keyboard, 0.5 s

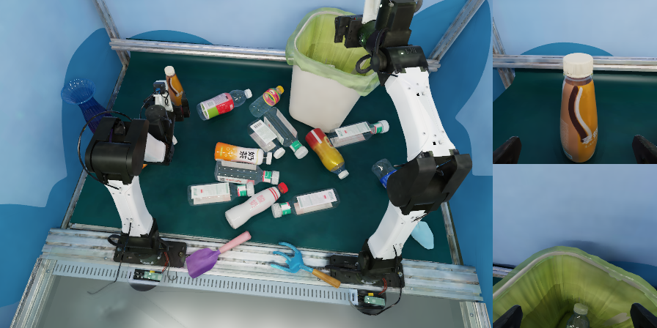R 284 515 681, -9 33 94, 99 -1 10, 89. L -247 774 652, -3 11 99, 100 1 3, 90. Camera 890, 1 89 46, 100 -1 0

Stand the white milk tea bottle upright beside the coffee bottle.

R> d1 r1 s1 L> a9 r13 s56 k14 e6 j7
